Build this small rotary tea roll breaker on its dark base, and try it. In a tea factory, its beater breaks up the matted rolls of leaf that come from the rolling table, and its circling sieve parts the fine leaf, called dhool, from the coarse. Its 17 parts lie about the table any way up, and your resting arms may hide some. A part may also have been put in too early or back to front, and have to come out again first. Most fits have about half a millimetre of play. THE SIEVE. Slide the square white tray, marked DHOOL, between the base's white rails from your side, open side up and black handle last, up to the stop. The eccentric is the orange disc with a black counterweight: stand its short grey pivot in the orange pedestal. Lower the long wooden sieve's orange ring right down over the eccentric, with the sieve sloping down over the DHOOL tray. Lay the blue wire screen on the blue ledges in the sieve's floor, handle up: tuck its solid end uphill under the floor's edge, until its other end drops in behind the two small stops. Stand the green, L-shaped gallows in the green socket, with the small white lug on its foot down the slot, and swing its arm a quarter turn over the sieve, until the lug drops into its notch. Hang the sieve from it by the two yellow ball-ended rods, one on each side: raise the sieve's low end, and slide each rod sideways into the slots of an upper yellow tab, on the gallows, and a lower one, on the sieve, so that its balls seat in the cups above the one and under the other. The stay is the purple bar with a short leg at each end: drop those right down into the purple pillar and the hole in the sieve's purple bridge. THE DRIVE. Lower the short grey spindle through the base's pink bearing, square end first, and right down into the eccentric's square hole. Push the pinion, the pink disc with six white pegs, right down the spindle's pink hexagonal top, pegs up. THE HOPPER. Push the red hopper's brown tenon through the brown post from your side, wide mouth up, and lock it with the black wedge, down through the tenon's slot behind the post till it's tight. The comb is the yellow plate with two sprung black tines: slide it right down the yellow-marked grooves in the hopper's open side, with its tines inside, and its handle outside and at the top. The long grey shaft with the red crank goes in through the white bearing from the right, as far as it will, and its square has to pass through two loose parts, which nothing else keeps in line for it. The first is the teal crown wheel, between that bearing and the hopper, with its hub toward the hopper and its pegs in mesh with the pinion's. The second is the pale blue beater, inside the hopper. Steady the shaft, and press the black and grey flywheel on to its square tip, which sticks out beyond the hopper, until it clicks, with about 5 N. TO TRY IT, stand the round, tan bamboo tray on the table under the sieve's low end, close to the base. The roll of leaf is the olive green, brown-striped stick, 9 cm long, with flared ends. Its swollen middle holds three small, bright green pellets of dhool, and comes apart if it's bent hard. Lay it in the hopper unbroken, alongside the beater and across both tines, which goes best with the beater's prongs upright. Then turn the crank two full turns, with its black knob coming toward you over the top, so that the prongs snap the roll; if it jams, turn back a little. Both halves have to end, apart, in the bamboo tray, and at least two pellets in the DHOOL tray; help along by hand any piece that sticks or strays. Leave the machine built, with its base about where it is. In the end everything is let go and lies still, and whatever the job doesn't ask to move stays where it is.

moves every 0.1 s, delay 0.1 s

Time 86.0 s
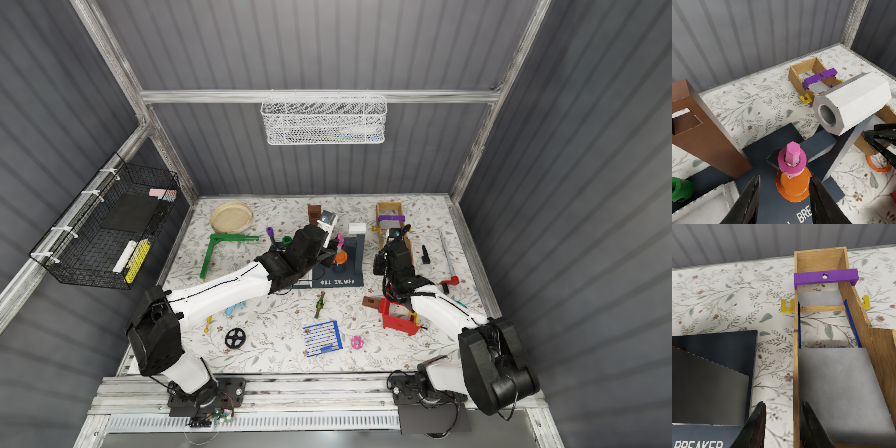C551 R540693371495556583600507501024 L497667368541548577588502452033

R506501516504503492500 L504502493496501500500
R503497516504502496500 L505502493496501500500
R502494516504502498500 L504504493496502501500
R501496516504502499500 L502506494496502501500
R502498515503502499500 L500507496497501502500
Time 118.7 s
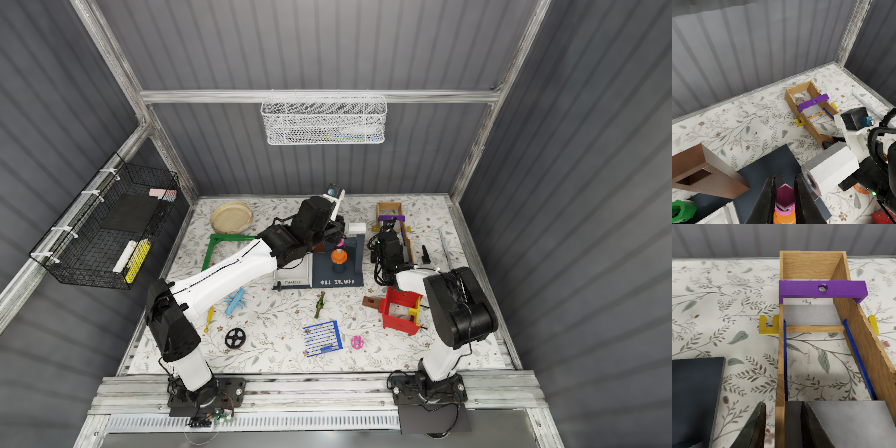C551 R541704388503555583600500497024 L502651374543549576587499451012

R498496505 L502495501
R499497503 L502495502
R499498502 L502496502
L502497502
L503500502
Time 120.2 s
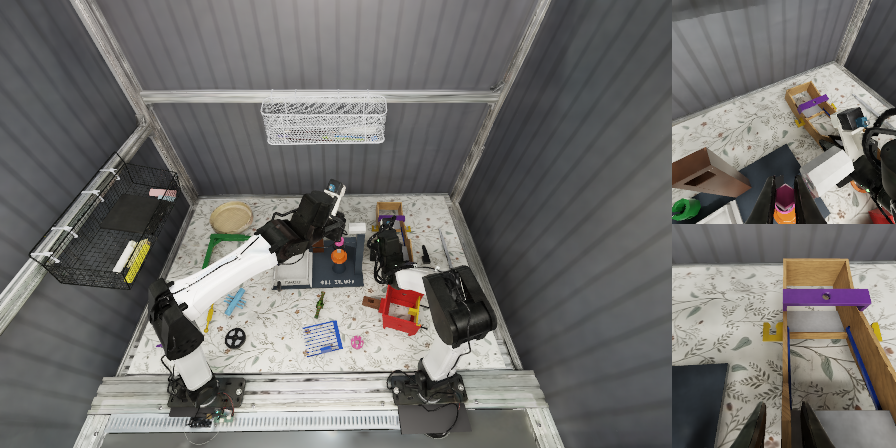C551 R541703389502554584600500498024 L502649375542550575587500451012

hold
hold
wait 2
R501500500500500500476
R500500500500500500476
R500500500500500500491
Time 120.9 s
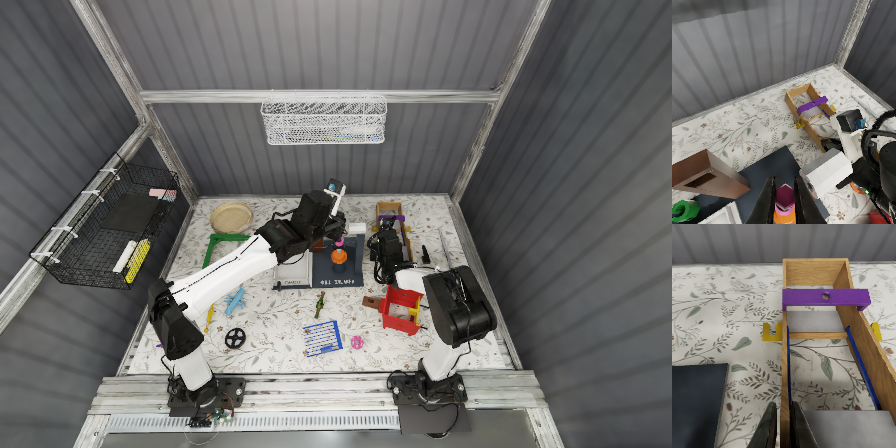C551 R541702389502554584600500498005 L503648375542550576587500451012

R500501499
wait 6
L494502489499501501490
L487503478498502502490
L479508467498503502490
L475506459498503501490
L478502459500504500490
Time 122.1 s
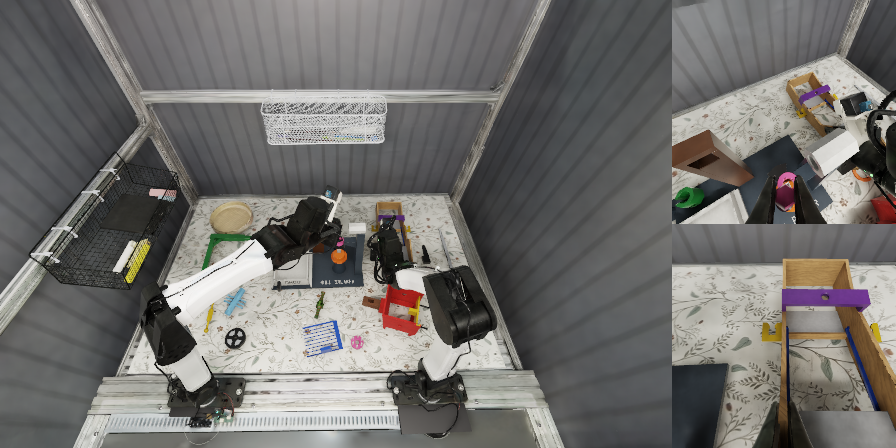C551 R541702389502554584600500498005 L497653368541554573587501450012

L480503462500503499490
L481510464500503499490
L481515466
L480517465499502499490
L480516466
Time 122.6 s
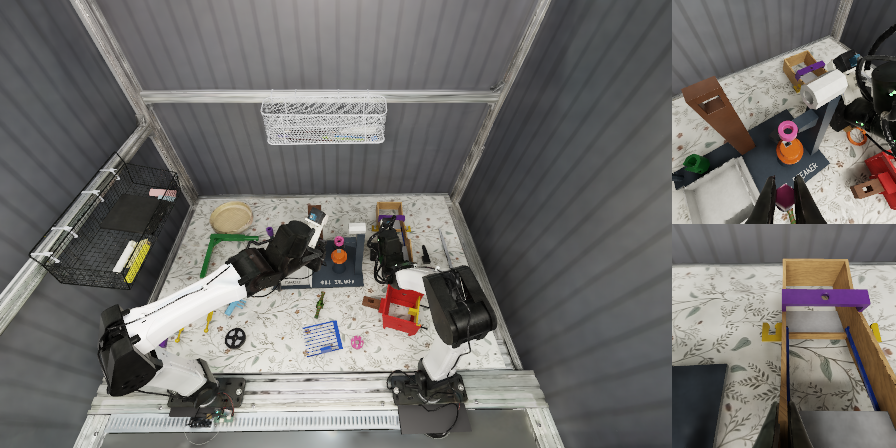C551 R541702389502554584600500498005 L490657355544555571585502447012

L480515468500501499490
L480516468
L480518469500500499490
L480520470
L479522471499500499490
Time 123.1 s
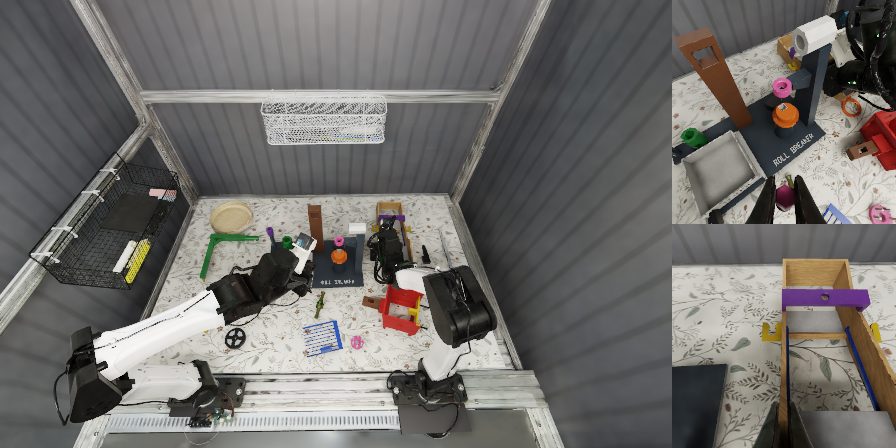C551 R541702389502554584600500498005 L482666341546556569582502443012

L480523472
L481523474499499499490
L486516482
L488514487499498499490
L489514489
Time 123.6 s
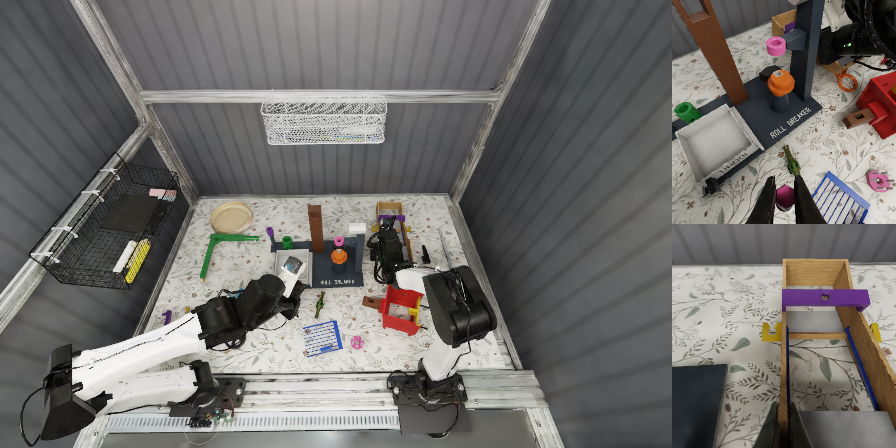C551 R541702389502554584600500498005 L476673332548557567581502441012

L489517488499499500490
L490515489
L491512492
L492510493
L493509493
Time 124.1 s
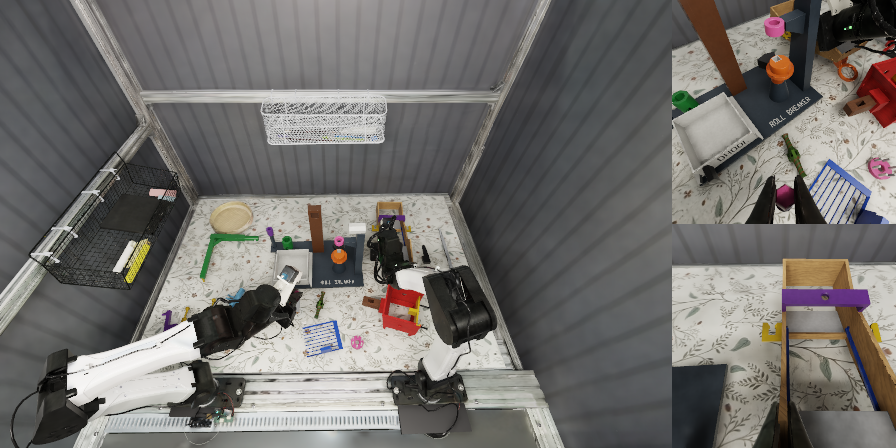C551 R541702389502554584600500498005 L473678328548557566580502440012

L493509493499498499490
L492509493
L492509495
L493507496
L495506498
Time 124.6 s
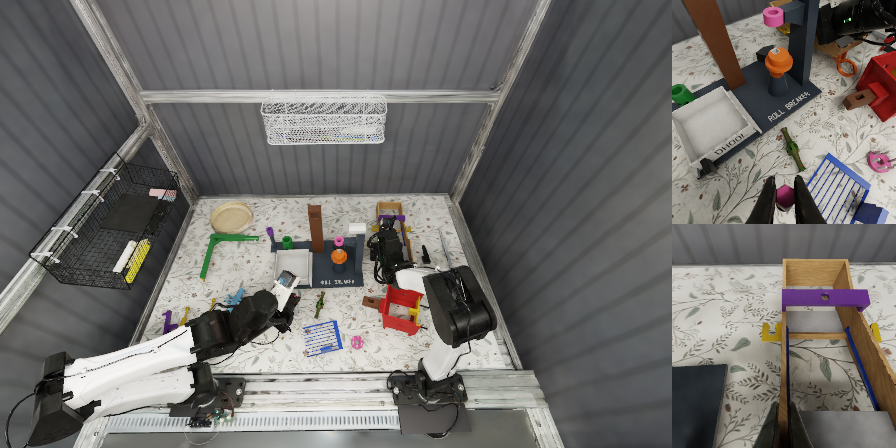C551 R541702389502554584600500498005 L472680326549557566580501440012

L496505498
L496505498
L496505498
L495505499
L496504499
L497502500
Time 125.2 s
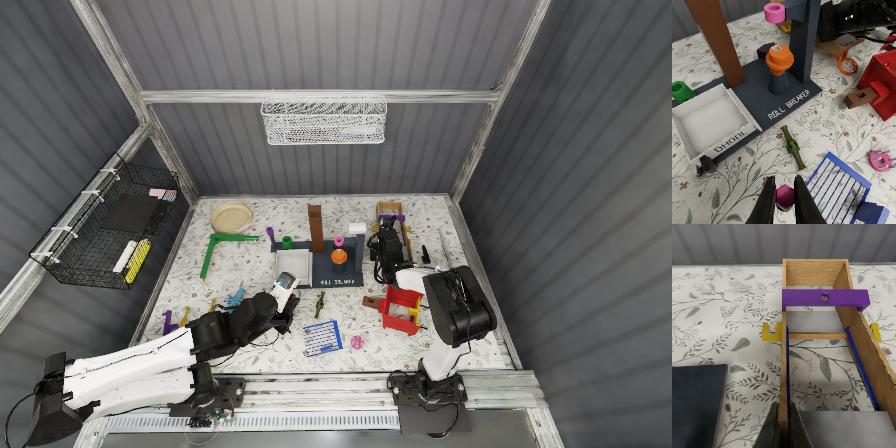C551 R541702389502554584600500498005 L472681326548557566581501441012

L498501500
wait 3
R500489499
R500478499
R500467500
R500457503500498499497
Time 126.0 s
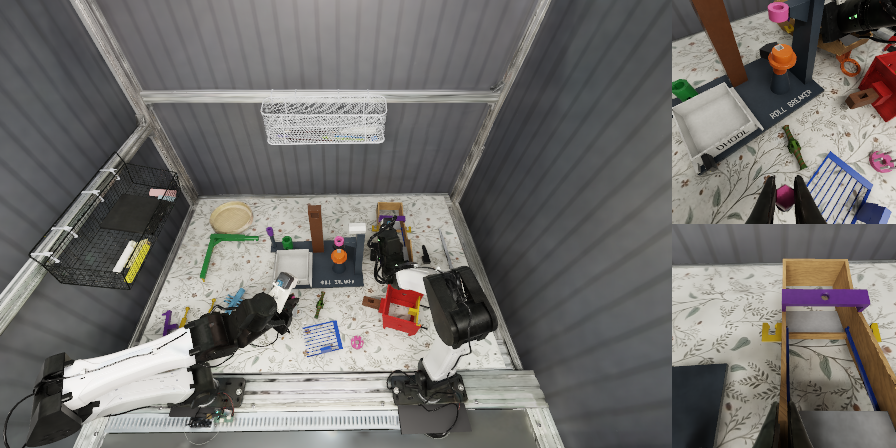C551 R541702388502555583600501497005 L471681326548557567581500442012

R502451508501496498497
R503446512504494498497
R506438511506493498497
R507430509508492497497
R508423502509490497497
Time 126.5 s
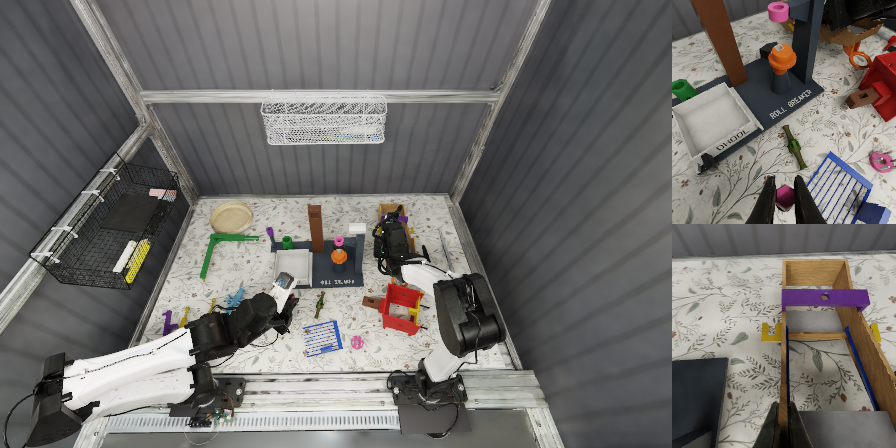C551 R544696387500562578600502498005 L471681326548557567581500442012

R509420496510489497497
R510422486510489496497
R510427480509489496497
R509433474509489496497
R509437471509489495497
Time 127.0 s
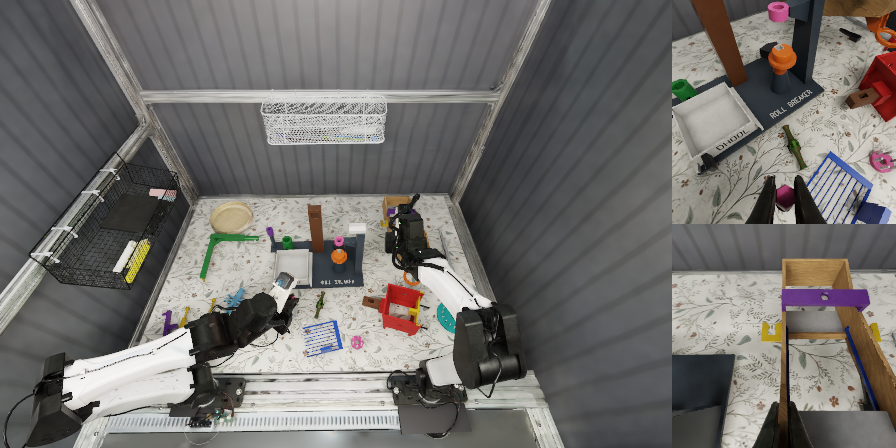C551 R549680380495561579600503504005 L471681326548557567581500442012

R507444476509490495497
R506451473508490495497
R506456469507490495497
R508457463507489495497
R508460458508489495497
